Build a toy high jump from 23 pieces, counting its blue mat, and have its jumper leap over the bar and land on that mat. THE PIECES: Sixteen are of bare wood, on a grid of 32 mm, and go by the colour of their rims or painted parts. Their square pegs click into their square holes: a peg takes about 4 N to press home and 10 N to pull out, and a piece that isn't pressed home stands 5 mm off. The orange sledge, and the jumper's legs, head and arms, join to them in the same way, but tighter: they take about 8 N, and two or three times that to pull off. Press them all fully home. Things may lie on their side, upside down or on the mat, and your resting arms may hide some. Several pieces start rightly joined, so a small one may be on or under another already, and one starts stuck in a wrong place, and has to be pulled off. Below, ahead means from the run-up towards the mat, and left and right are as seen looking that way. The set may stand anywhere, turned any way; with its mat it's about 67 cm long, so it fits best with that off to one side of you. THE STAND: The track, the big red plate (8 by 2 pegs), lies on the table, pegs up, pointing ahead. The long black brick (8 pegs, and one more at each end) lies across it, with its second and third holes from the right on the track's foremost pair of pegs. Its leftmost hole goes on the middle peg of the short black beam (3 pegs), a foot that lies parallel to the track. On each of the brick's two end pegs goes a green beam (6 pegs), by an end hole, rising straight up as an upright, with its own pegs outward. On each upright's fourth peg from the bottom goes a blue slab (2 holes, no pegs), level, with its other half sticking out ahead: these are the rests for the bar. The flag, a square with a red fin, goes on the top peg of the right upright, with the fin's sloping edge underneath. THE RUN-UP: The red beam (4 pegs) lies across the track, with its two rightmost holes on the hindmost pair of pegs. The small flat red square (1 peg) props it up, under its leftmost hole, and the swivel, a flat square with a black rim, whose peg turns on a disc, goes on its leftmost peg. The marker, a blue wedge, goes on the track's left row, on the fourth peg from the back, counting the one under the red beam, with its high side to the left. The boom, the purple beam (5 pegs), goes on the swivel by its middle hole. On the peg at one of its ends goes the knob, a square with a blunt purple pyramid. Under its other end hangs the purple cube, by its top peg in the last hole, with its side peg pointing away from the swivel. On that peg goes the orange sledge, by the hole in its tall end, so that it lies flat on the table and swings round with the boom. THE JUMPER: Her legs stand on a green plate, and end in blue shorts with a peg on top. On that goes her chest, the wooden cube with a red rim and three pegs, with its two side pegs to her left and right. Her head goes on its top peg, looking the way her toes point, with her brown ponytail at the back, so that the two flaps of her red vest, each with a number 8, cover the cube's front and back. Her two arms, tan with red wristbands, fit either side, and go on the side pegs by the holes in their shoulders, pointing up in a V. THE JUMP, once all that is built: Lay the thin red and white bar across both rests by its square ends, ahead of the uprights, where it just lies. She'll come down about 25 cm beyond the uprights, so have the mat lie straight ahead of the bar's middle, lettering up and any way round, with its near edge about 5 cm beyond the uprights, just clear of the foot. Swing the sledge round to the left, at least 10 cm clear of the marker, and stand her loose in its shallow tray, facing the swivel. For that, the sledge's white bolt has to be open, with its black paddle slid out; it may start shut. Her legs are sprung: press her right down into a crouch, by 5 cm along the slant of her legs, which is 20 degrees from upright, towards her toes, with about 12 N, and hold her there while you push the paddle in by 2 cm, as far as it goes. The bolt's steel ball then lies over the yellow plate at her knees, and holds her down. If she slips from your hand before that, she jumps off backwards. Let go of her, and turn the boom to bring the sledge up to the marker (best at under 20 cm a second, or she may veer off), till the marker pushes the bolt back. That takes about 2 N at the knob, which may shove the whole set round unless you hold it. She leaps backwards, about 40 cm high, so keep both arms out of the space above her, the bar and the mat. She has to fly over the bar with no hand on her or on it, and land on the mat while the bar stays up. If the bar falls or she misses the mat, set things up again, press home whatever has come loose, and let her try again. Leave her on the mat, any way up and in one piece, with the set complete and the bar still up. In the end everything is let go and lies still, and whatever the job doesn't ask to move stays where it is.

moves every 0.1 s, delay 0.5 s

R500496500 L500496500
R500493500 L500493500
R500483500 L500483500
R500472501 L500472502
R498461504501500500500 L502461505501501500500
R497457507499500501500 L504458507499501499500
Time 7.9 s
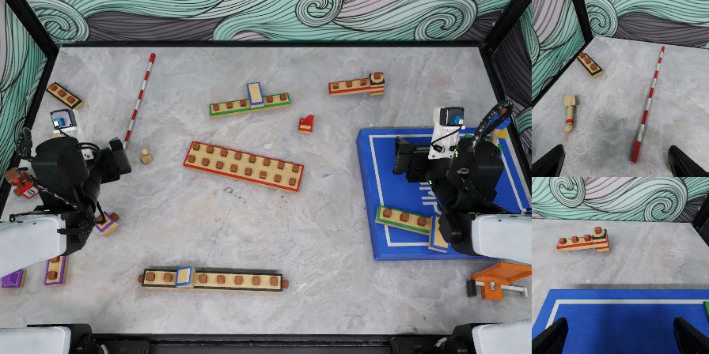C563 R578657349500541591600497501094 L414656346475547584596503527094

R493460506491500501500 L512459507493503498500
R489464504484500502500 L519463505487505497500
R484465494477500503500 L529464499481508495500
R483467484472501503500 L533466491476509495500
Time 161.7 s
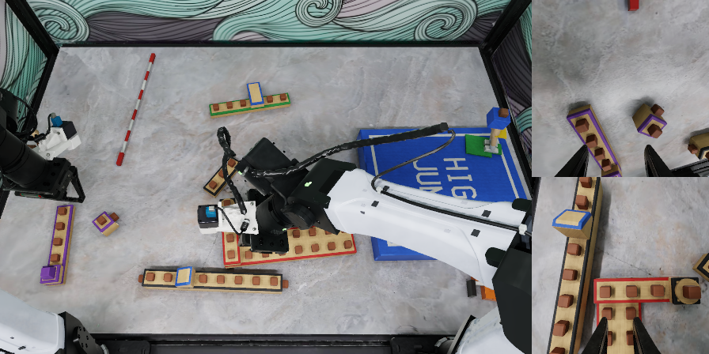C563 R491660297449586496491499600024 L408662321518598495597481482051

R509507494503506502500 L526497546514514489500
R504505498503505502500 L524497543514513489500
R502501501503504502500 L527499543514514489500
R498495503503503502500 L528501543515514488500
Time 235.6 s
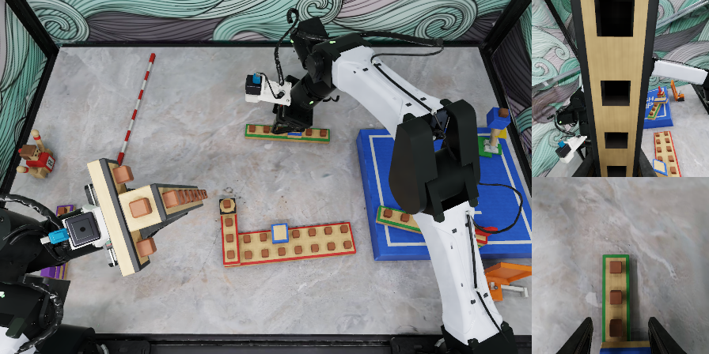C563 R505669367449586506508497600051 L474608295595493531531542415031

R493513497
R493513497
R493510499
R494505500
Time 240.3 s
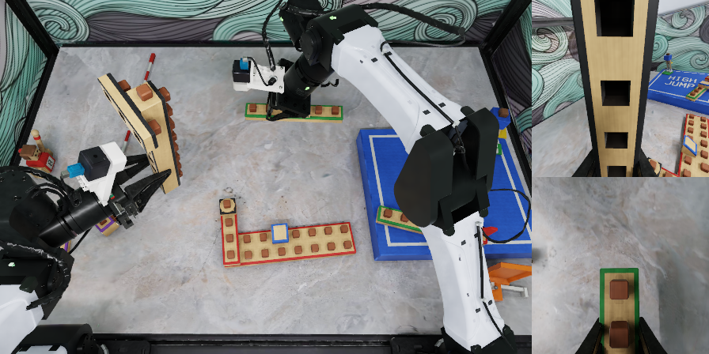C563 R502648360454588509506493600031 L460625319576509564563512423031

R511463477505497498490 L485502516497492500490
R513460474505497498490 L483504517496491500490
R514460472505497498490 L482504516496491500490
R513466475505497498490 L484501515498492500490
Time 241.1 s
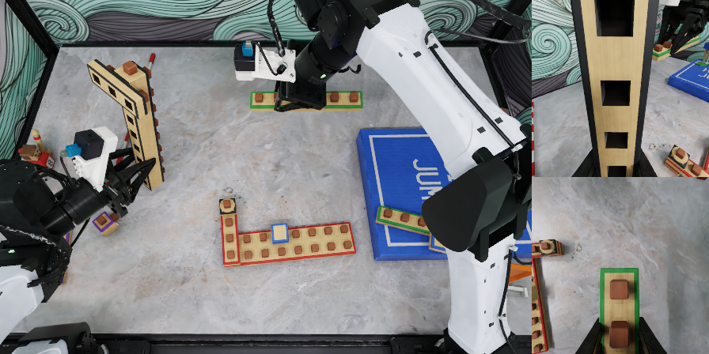C563 R506628350456589515503485599031 L450635328562522576577501437031

R518465469506497498490 L500489514506504504490
R516472473505497498490 L501487513507505504490
R518469469505497498490 L506483513510509506490
R519467467506497498490 L510479513513512508490
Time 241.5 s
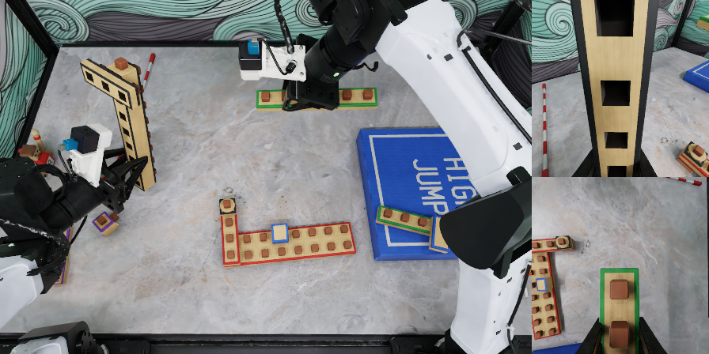C563 R509619343457589517502482598031 L444640332554528579583496444031

R517474472505498498490 L512478511513513507490
R517473468506497498490 L515478510515515507490
R517473466507496497490 L519479510515518508490
R510476462509494496490 L521478512517520508490
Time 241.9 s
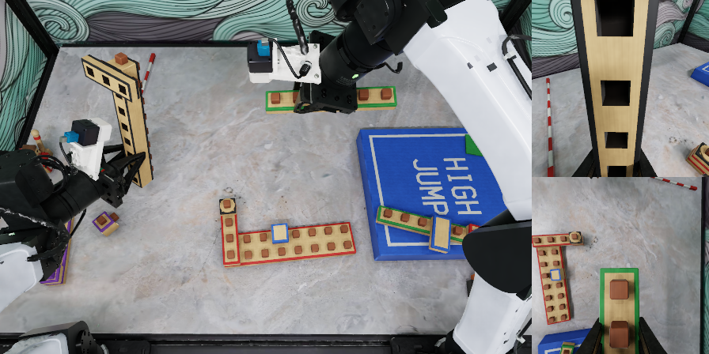C563 R513611336458589520500478598031 L443642335553531579584497445031

R504477461512492496490 L521476513519520509490
R497481462515491496490 L523477511520521509490
R494484466517490496490 L524478509520522509490
R492484471519491497490 L524479509520522508490
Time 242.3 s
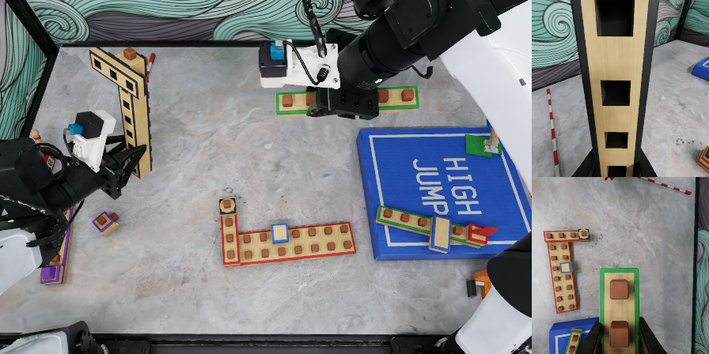C563 R516603329459588523499474597031 L443641338556530577580505440031

R491482474520491499490 L524480509520522508490
R492480475521492501490 L524482508520522507490
R493479475522492502490 L524483507520522506490
R495478475522493504490 L525483503521521505490
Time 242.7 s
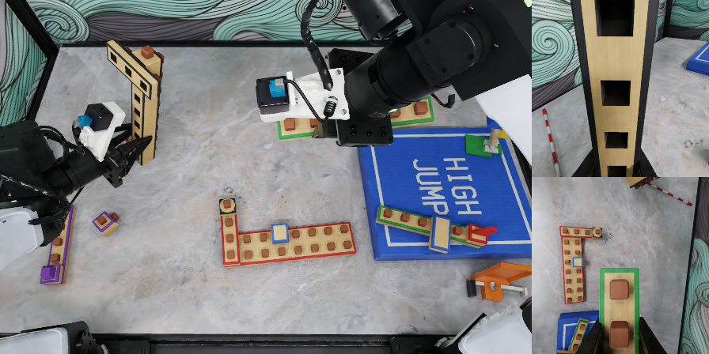C563 R516598315460588527489466593031 L446639343564528572571517431031

R496477476522493505490 L526483500522521505490
R498477477521494507490 L530481494523520503490
R499477478521494508490 L533479490523519502490
R498478480520495510490 L534478485524518501490
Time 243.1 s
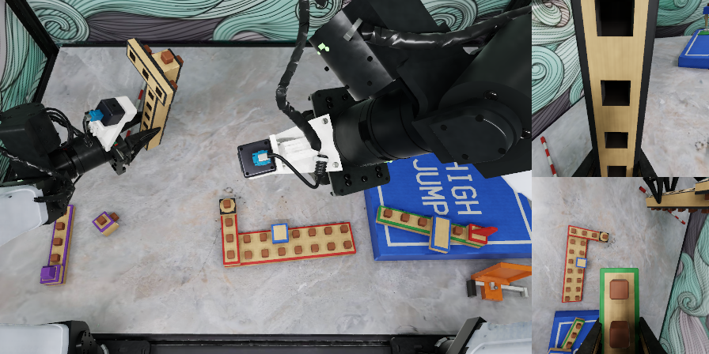C563 R512596304460585534476454585031 L450637347572524565558530424032

R496479483519496511490 L534480480523517500490
R486483494516498513490 L533484476522517499490
R477487504513500514490 L533487473521516499490
R471491515509501514490 L530487473520515499490
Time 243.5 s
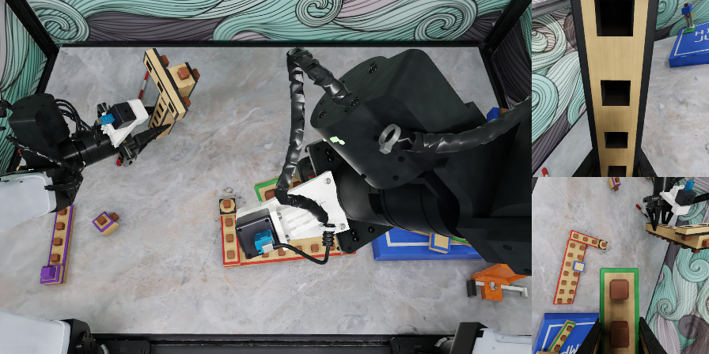C563 R510593292453578542467440573031 L456635348579519558546544423032

R469492518507501514490 L526487474518513499490
R471491518505501513490 L521489477516512499490
R477491514504501511490 L515492483511509499490
R482491512504500509490 L514495483510509499490
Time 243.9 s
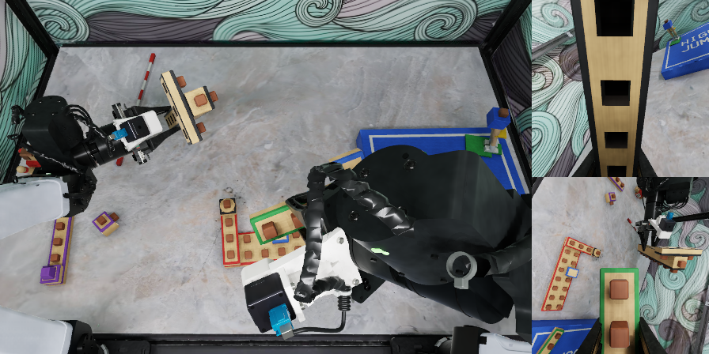C563 R508591284445569548465429561031 L465631344586509550536559428031

R487491509504500508490 L513496483508508499490
R489491509503500507490 L514498482507508499490
R491493508503500506490 L513498483506508499490
R491494508503500505490 L512498485505507499490
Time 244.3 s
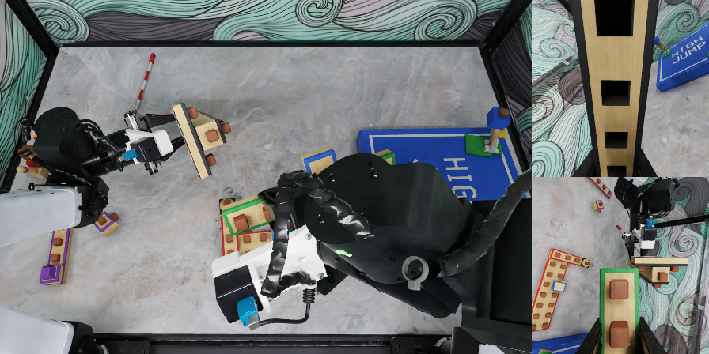C563 R500593287440563550471425559031 L471627339590501543530569435031

R494493507503500505490 L509500488503506500490
R495493506503500504490 L509501487502506500490
R497493506503500504490 L509501487503506500490
R497493506503500504490 L509501486503506500490
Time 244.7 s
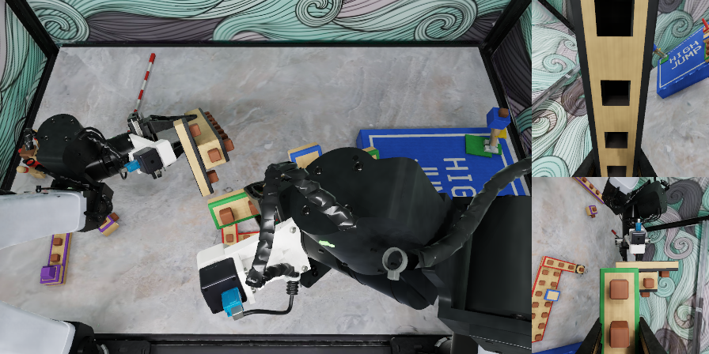C563 R497593288438560551474423559031 L474626336592497539528575440031

R497493505503500504490 L508501489502506500490
R497494505503500504490 L506502491501505500490
R498494504502500503490 L506503492500504500490
R500494503502500503490 L505504493499504500490
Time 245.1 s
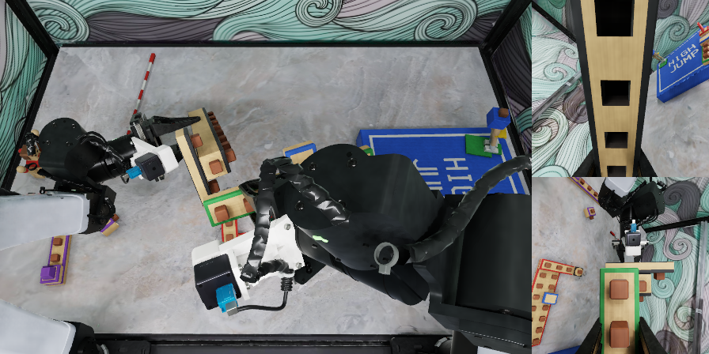C563 R496593289437559551475423558031 L475625334593495536527577442031

R501494501 L505504493499504500490
R501495500 L504504495499503500490
R502496499 L503503496
R502497499 L501501498
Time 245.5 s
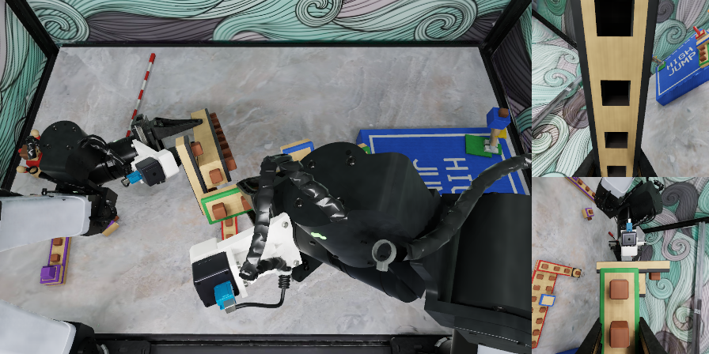C563 R495593290436558551475422558031 L476624332594494534525579444031

R502498499
hold
hold
hold
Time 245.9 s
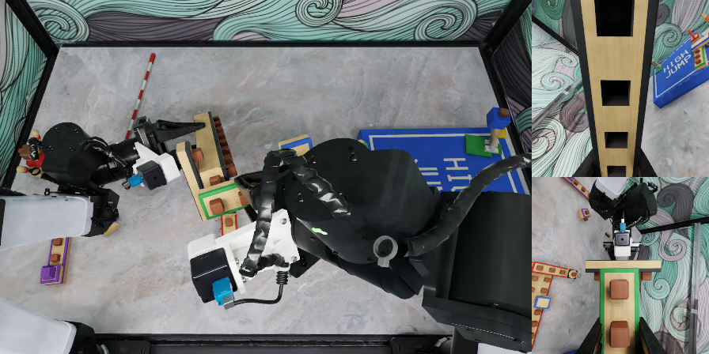C563 R494592291435556552477421556031 L477625331595494531524579443031

hold
R500503504
R500505507
R499506509500501499490
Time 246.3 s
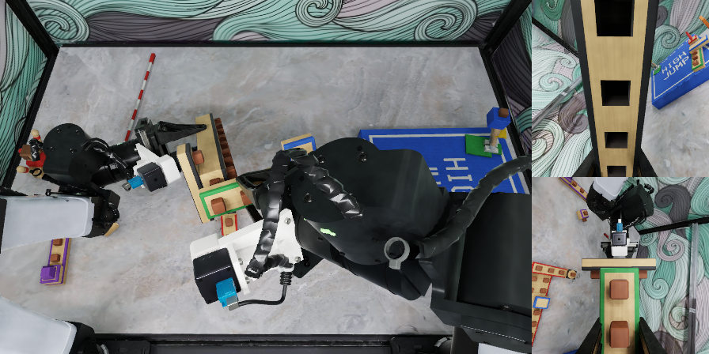C563 R495591290435555552477420556031 L478625330595494530523579443031

R498507508
R496506507
R496507507
R496507507
R495506506
R495506505
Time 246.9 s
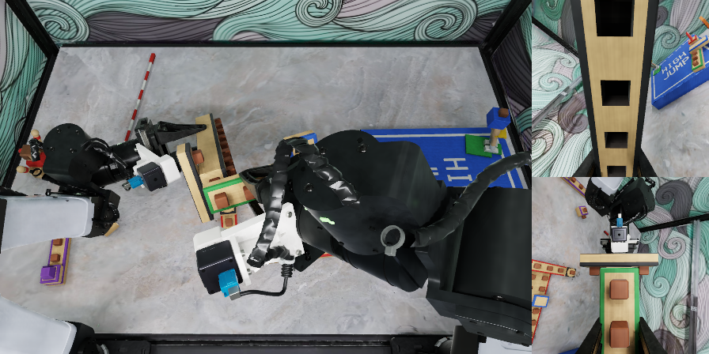C563 R496592292436556553478421556031 L478625330595494530523579443031

R495506504
R495506503
R495507502
R496506502
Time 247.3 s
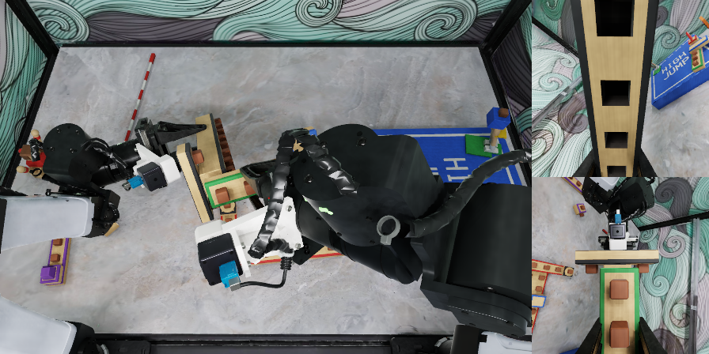C563 R496593294436555553478420556031 L478625330595494530523579443031

R496506502
R496506502
R497505502
R499503501
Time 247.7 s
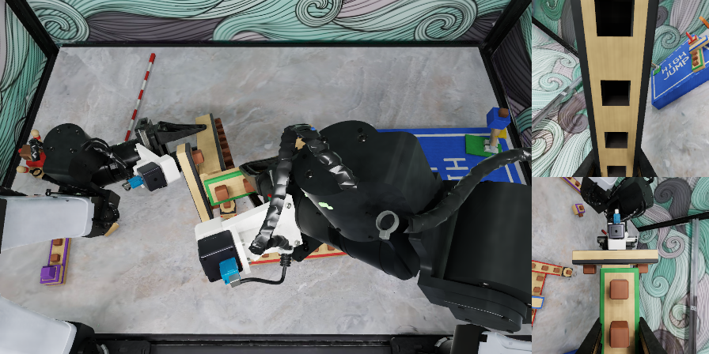C563 R495593295435555553479420556031 L478625330595494530523579443031

hold
hold
hold
R501501501 L500499500
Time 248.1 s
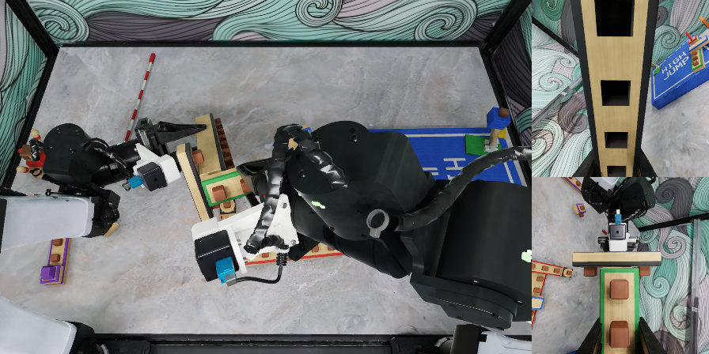C563 R494594295436555553478420556031 L478625330595494530523579443031

R501503503500501499490 L501499499
R501505505 L501498498501501500490
R502507507 L501497497502502500490
R504512509500502496490 L503494493504504500490
R506516511500503494490 L504492490505506500490
R508521513500505492490 L506490486507508501490
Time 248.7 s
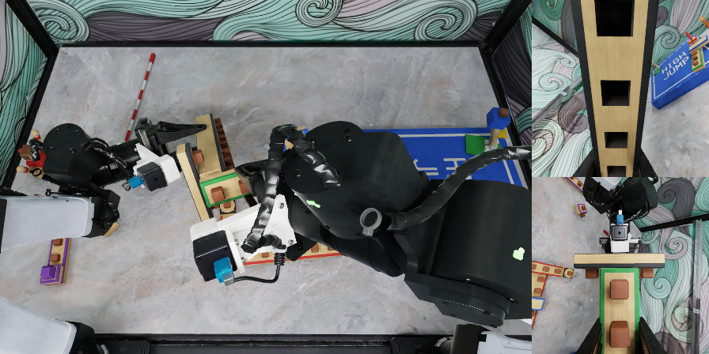C563 R494595295436556552477421556031 L478625330595494530523579443031

R511526516500507490490 L508487482509509501490
R513529517499509488490 L509485479511511501490
R516532518499510486490 L510481475514513501490
R520535520499511484490 L512479470516516501490
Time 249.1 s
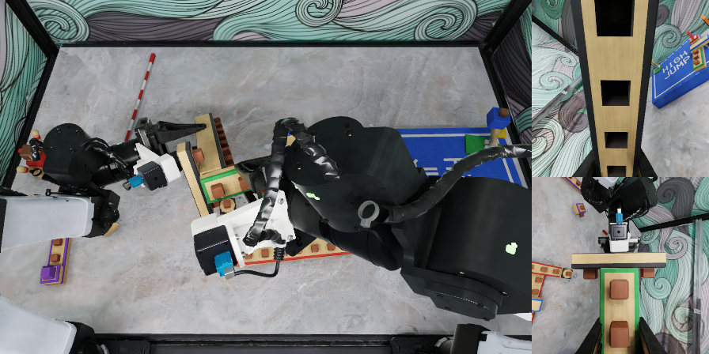C563 R494596297435555552478420556031 L477625330595494531524578443031

R522540523500513481490 L513476465518518501490
R522539523500513481490 L513477466517518501490
R523538522500513482490 L513477466517518501490
R524536522500513483490 L513477466517518501490
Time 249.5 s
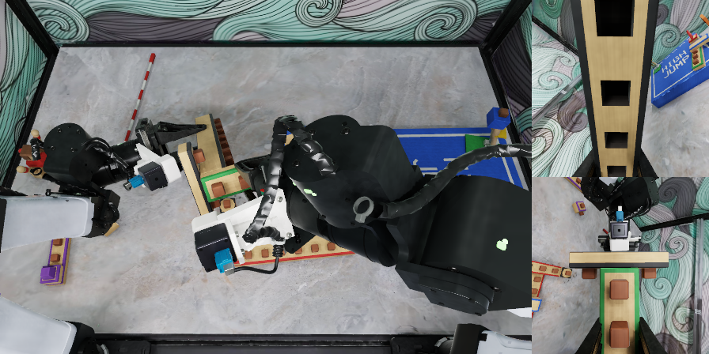C563 R494597298436556552477421556031 L478626330595494531523578443032

R524536522500513483490 L513476466517518501490
R516525515500509488490 L511479471515515501490
R510515509500505492490 L509482476513513501490
R506511506500504495490 L508483478511512500490
R503504502500502497490 L507486483509509500490
R502499498500500499490 L505488486507507500490
R500495495500499500490 L504490489506506500490
R500495495 L504490489506506500490
R500495496 L503492493504504500490
R501495497 L502494496503503500490
R501495497 L501496498502502499490
R501495497 L500497500501501499490
R501495497 L499499502500500499490
R501496498 L499499502
R501498500
L501499499
L501499498
L501499498
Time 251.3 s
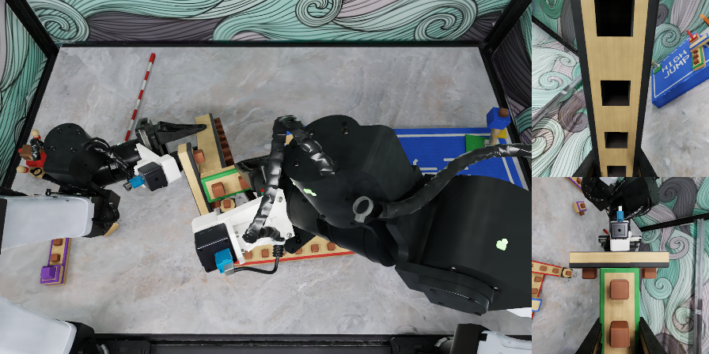C563 R494597298436556552477421556031 L478625330595494531523579443031

L501498499
L501499499
hold
hold
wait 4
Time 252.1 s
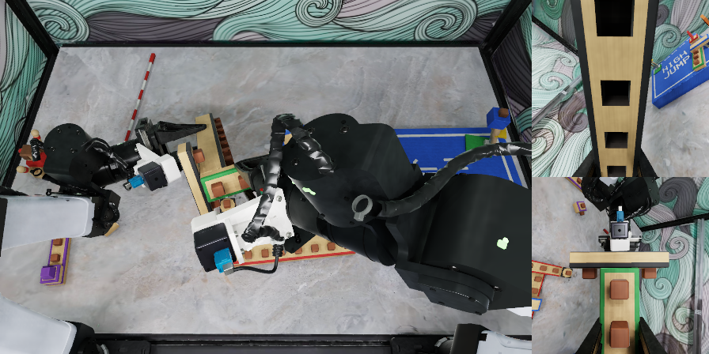C563 R494597298436556552477421556031 L478625330595494531524579443031

hold
hold
hold
hold
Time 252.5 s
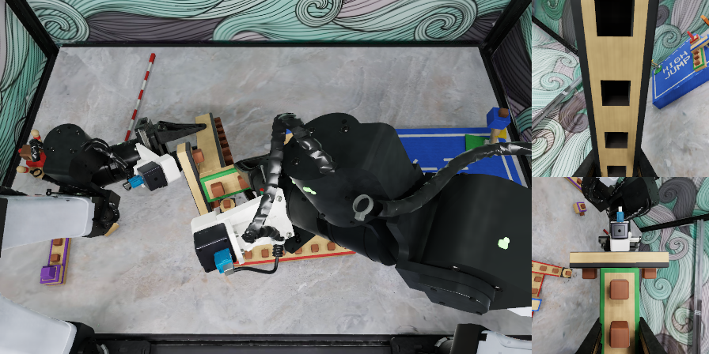C563 R494597297435556552477421556031 L478625330595493531524579443031

R500500499500500501521
R500500499500500501521
R500500500500500501517
hold
R499502501
R499502500
R501500498
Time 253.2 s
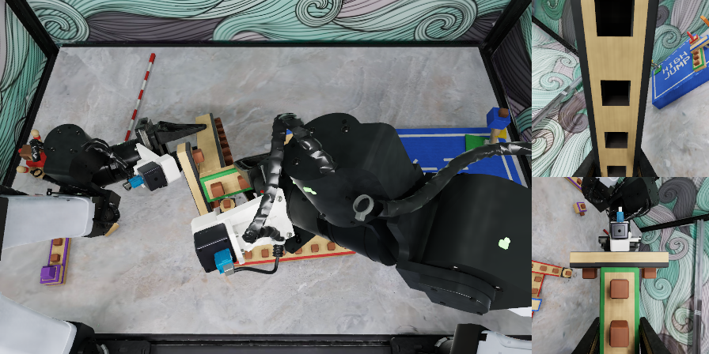C563 R494596297435556552477421556042 L478625330595494530524578443031

R504499497
R510493492 L496501503499498500490
R516489488 L493504506498497501490
R521493490498502497500 L487510511495494501490
R523498495497503496500 L480515516493492501490
R523512507494505494500 L476519518492490501490
R524526517492507492500 L477521518491490501490
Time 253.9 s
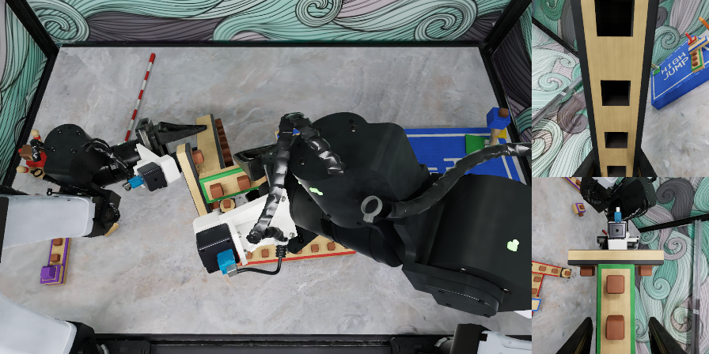C563 R494595297435555552477420556051 L478625330595494530523578442031

R521530520491506492500 L481519515492491501490
R519538519490505491500 L488518510493493502490
R518542517489504491500 L494519507493493503490
R519546519488504491500 L497520505493494504490
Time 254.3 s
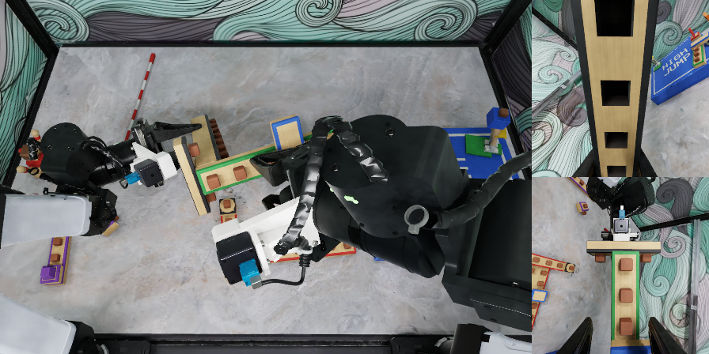C563 R500593294436556552476421556051 L474628332594496534525576440031

R513537513490502492500 L498517503495495504490
R513537511490501493500 L502518500495496505490
R516538511489501493500 L507518497495497506490
R521544513487503493500 L510519494495497506490
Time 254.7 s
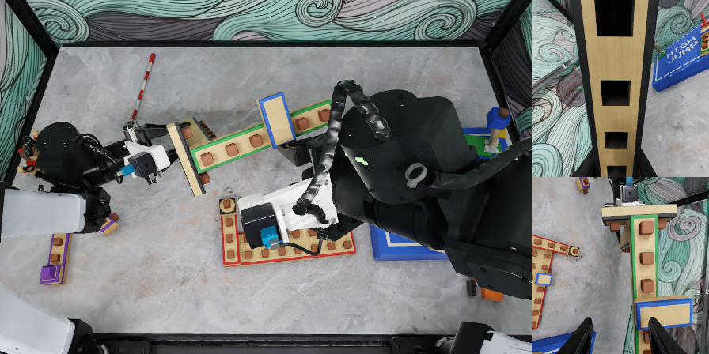C563 R508599302444563554478426563051 L470633337591500541530570435031

R516536510489502494500 L509514493498498505490
R516536507488502495500 L503507494500498504490
R519538506487502496500 L498500496503498504490
R525543508485504496500 L496496497504498504490
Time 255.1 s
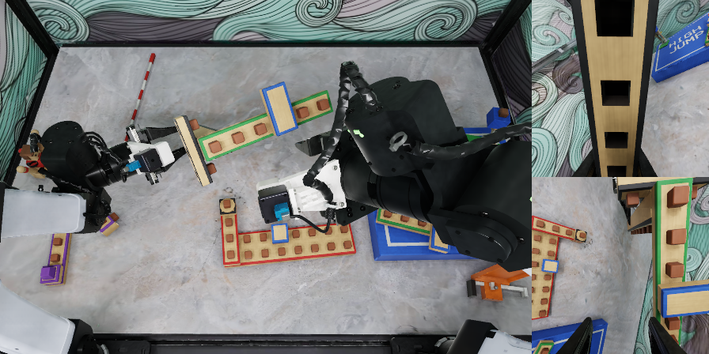C563 R514607308451570552478432570051 L469637339588506547532566432031

R519537505487502496500 L497494496505499503490
R518535502486502497500 L492489499506498501490
R521536500485503499500 L487484501508498500490
R528542500483504499500 L482478503510497499490
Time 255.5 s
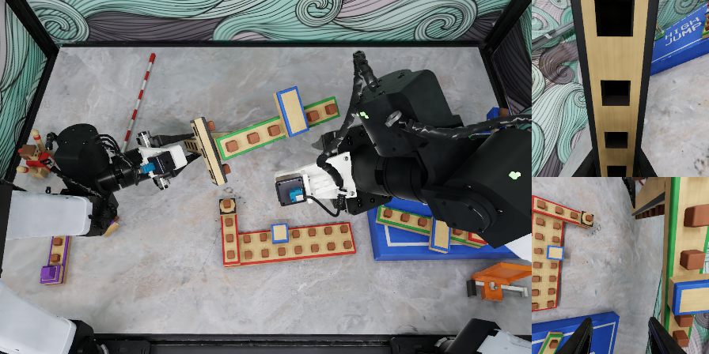C563 R520616312456576548480439577051 L471643338587512548531562428032

R522536498485503498500 L484479502509498499490
R520535495485503500500 L484474501511499498490
R522535493484503502500 L484471500512500498490
R528540493482505502500 L480466501513500498490
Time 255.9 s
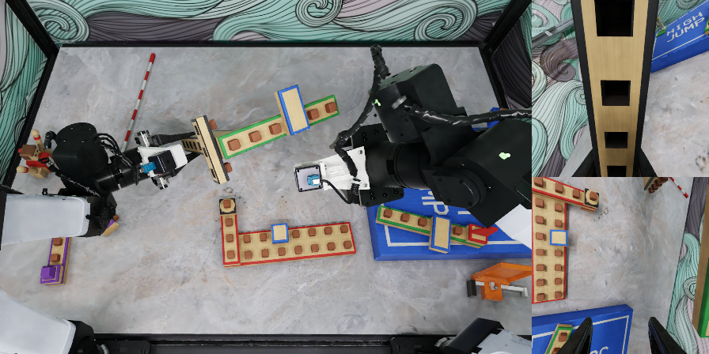C563 R528624316461581544485447584051 L470642339585513550531563429031

R531540492481507504500 L477462501515499498490
R529540488480507506500 L476459500516500498490
R524536485482506506500 L479461499515500499490
R523534483482506508500 L480462498515500499490
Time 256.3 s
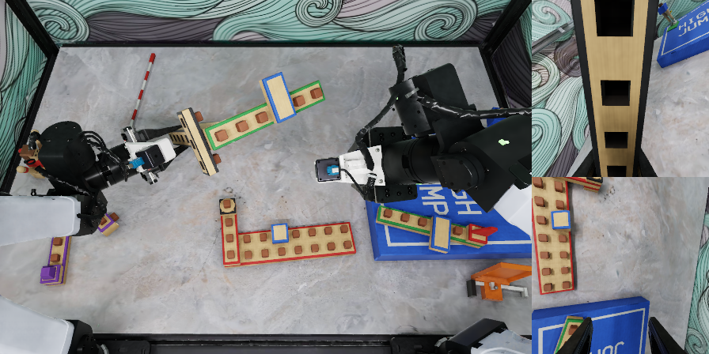C563 R537632318464585537491457590051 L464640341582511556536565433031

R519531481483506509500 L482465496514500500490
R517529480483506510500 L483468496513501501490
R509521482486503508500 L489474496511501501490
R505518483488502508500 L493477496510502501490
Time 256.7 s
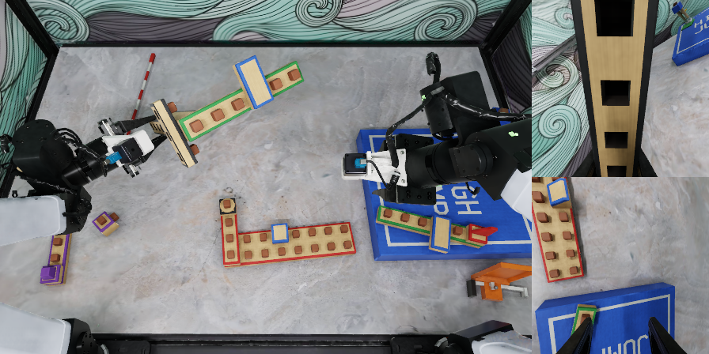C563 R548642319465589530504469595051 L456633343580505560541569440031

R504516483489502508500 L496481495508502501490
R505518481488502508500 L495483496507501501490
R505516483489503507500 L495484496507500501490
R502515483489502507500 L496484497507500501490
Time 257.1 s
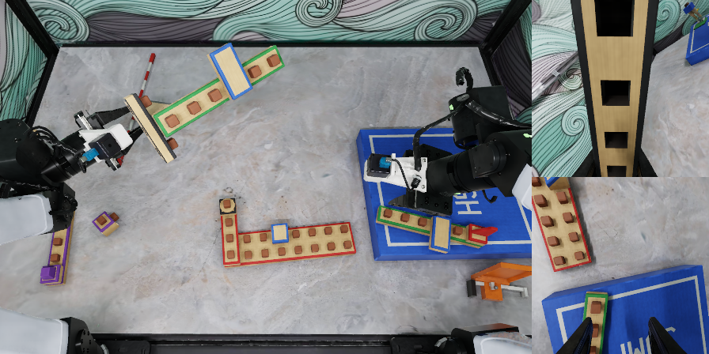C563 R557649317462589524516481597051 L449627344578499563543573447031

R500513484490501506500 L497485497507500501490
R500513484490501506500 L497486497506500502490
R500513483490501507500 L498487497505500502490
R501513482490502507500 L498488497505500501490
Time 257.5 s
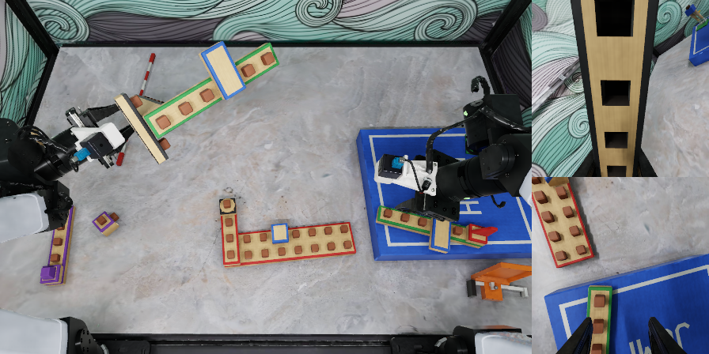C563 R561652316459588522521486597051 L448625344578497562543575449031

R498512483490501506500 L498489497505500501490
R495510485491499505500 L498491498504500501490
R494508486492498505500 L498492498504500501490
R494507486492499505500 L499493498503500501490
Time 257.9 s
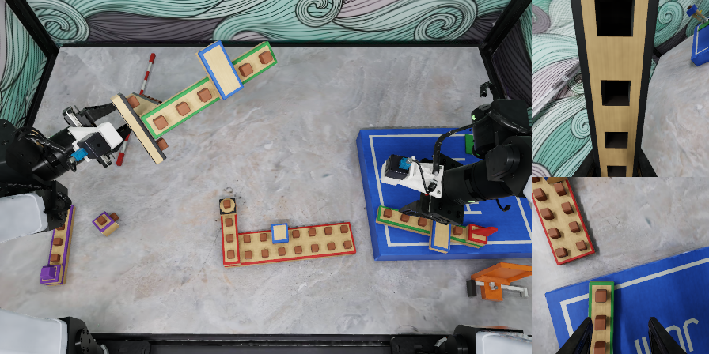C563 R563653315457588521525489596051 L447623344578496562543576451031

R494507486492499504500 L500495499
R494507486492499504500 L500498500
R495507488493499504500
R497504491495499503500
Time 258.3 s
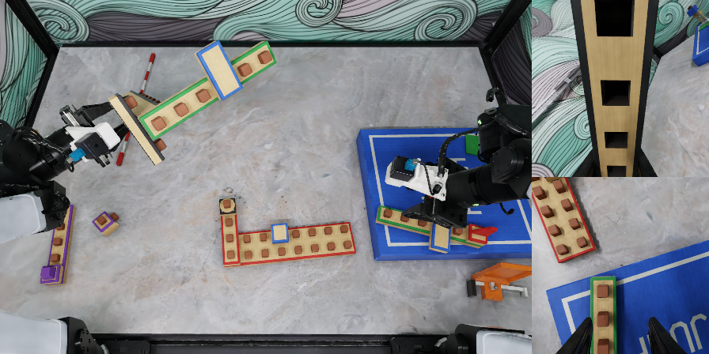C563 R564655314456587521527491596051 L447622343578495562543577452031

R498501495
R499500498
hold
hold
